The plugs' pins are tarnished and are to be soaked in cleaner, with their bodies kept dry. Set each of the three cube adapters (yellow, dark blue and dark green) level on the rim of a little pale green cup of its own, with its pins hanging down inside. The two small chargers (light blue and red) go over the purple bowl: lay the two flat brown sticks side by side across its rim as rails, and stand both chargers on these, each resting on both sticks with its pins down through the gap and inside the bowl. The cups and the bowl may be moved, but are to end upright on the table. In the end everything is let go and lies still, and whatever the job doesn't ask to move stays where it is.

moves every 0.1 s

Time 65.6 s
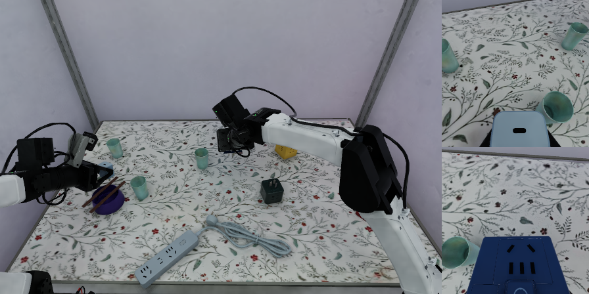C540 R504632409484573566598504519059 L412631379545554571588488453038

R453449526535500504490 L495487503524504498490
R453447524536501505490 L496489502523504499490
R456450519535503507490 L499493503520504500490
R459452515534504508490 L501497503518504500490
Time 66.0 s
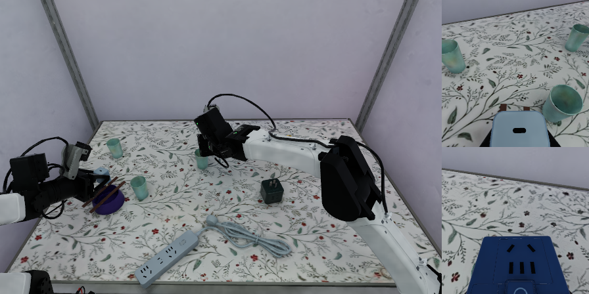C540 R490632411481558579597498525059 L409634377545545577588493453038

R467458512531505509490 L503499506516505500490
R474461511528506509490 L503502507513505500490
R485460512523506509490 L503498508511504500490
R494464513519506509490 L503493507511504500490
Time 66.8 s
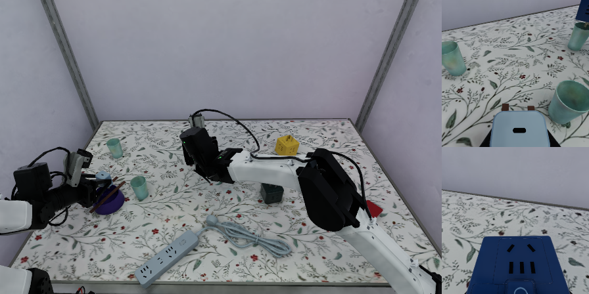C540 R479633411479540589597498524059 L409638378545540579588496452038

R504484509509505505490 L504494503506504499490
R505485509508504504490 L504494503506504499490
R505488508508504504490 L504493503506503499490
R504488508507504503490 L504493503506503499490
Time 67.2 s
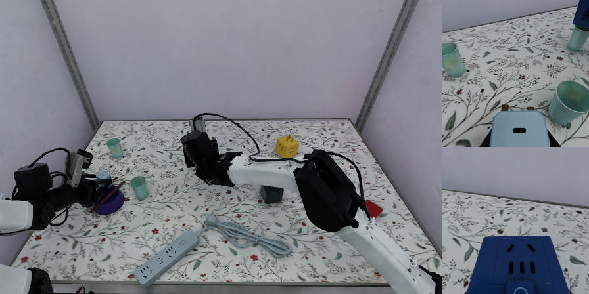C540 R479636411479539590597498524059 L409638378546539579587497451038

R503482508508504504490 L503494502505503500490
R503476509508504505490 L502493502505502500490
R503473509508504505490 L501493502504501500490
R504473509508504505490 L500496502
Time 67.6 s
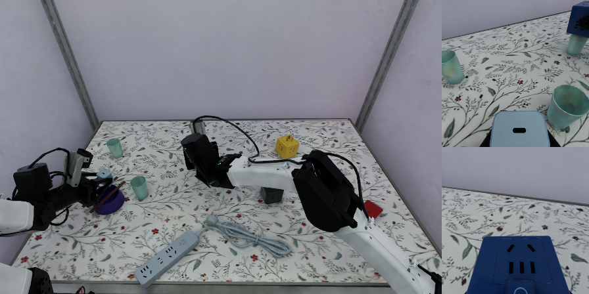C540 R479638411479539590597497524059 L410637378548536580586499449038

R503473508508504505490
R502475508508504504490
R501478506506503504490
R500482504504502503490
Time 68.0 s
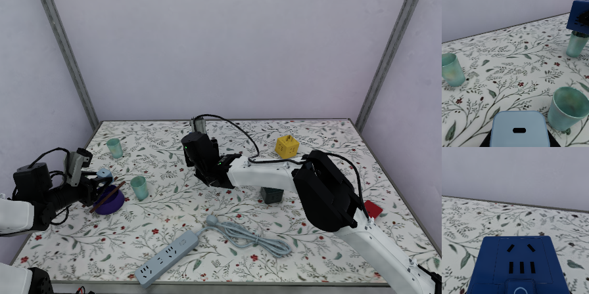C540 R480634412481534592598498521059 L410636378548535580586499449038

R499486503503500503490
R499488502
R499492501
R499494501
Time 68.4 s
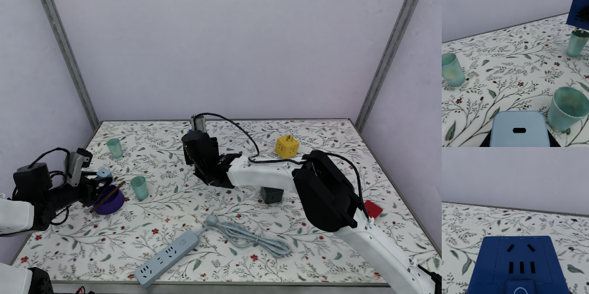C540 R480632413481532593598499521059 L410636378548535580586499449038

R500495500
R500496500
R500497500
R500497500
R500497500
R500497500
R500497500
R500497500
R500497500
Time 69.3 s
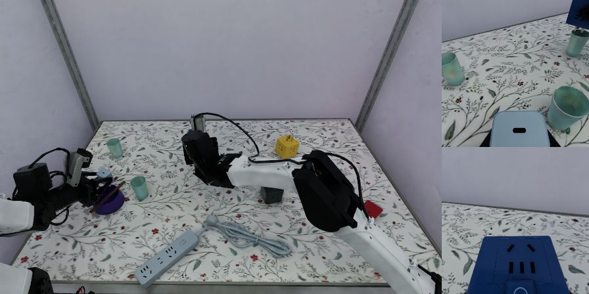C540 R479632413480532593598499521059 L410637378548535580586499449038

R501497500
R501497500
R501497500
R501497500
R501497500
R501498499
R502498500500501501490 L500502499
R503498502 L499506498
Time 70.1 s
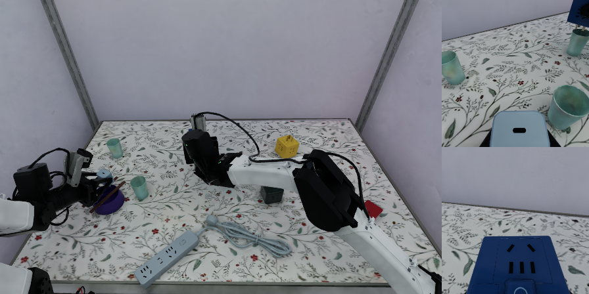C540 R479632413480532593598500521059 L410637378548536580586498449038

R503500502 L499508499
R503502501 L499507500
R502503501 L500500503503501500490
R501503500 L500495504505501501490
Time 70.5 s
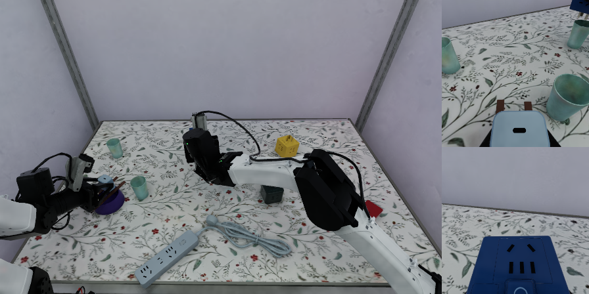C540 R480631413480532593598500521059 L410642377548538579586496449038

R501503499 L500492504505501501490
R501503499 L500492503505501501490
R500507499 L500493503504501500490
R500510499 L500493503504501500490
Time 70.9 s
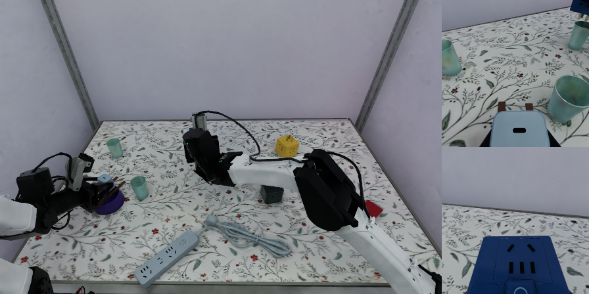C540 R480631413480532593598500521059 L410641377548537580586497450038

R500514499 L500499502503501500490
R500518499 L501505501
R500521500 L502510500
R500521500 L502511499
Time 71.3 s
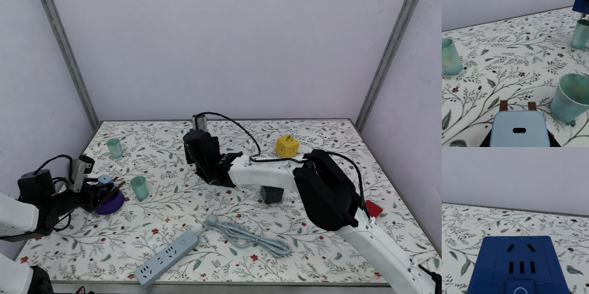C540 R480632413480532593598500521059 L409643378547537580586497450038

R499519500 L502504500
R499519500 L502499501503501500490
R500520500 L502498500
R500520500 L502499500
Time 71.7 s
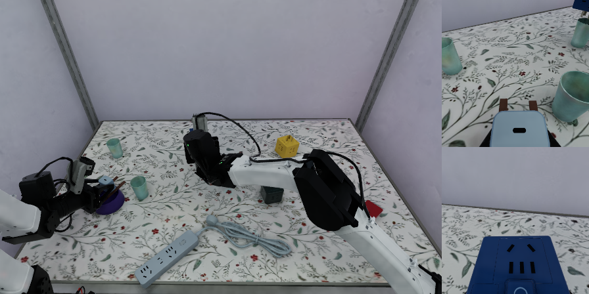C540 R480632413480531593598500521059 L409644378547536580586499450038

R500521500 L502500500
R500520500 L502500500
R500519500 L502501499
R500519500 L502500499
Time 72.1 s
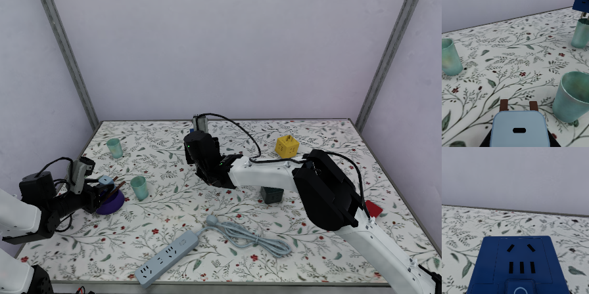C540 R480632413480530593598502521059 L409644378547535581586499450038

R500520500 L502502499
R500520500 L502504499
R500518499 L502504499
R500512499 L501503500
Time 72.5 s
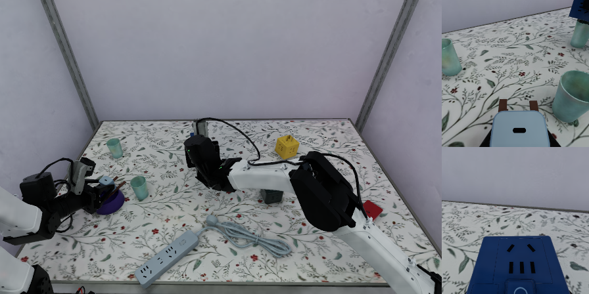C540 R480637413480531593598501521059 L409644378548535581586499449038

R500506500500501499534 L501502499499500500528
R500504500500501499534 L500502499499500500528
R500504500500501499529 L501502499499500500524
R500506499 L500502499
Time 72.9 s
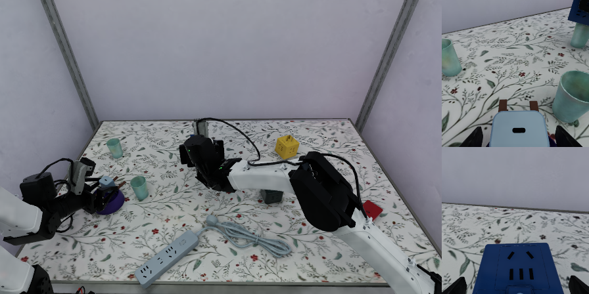C540 R480636413480530593598502520092 L409644378548535581586499449065

R500506499 L501502499
R500505499 L500501499
R501498493 L497497495
R501491488 L494492491
